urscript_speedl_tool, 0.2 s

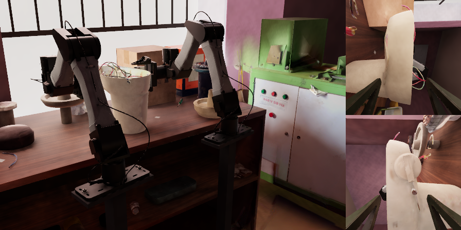R -158 296 1399, -87 1 -50, 0 100 2, 92. L -290 279 1277, 75 1 66, 1 -100 0, 91. Camera 488, 0 32 95, 100 0 0

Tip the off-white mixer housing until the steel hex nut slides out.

speedl(in_tool([-0.008, -0.002, 0.040, -0.01, -0.11, 0.01]), a=5) # right
rq_move(0) # right
speedl(in_tool([-0.007, -0.002, 0.044, -0.01, -0.10, 0.01]), a=5) # left
rq_move(1) # left
